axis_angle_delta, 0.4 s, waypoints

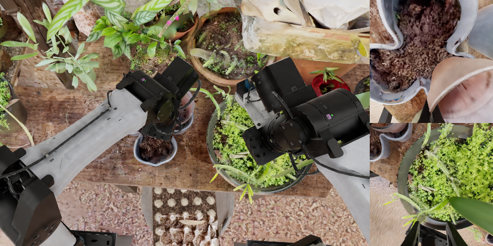R 232 -151 221, 17 9 -98, 50 -86 1, 36. L 307 52 107, 18 -5 -98, 95 -24 18, 3. Camera 51 -7 797, 35 2 -94, 5 -100 0

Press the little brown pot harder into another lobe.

right position: 0.0 0.0 0.0; rotation: -0.46 0.80 0.40 0.1; gripper: 3.6
left position: -4.8 2.3 3.5; rotation: 0.31 0.27 -0.91 2.0; gripper: 0.0
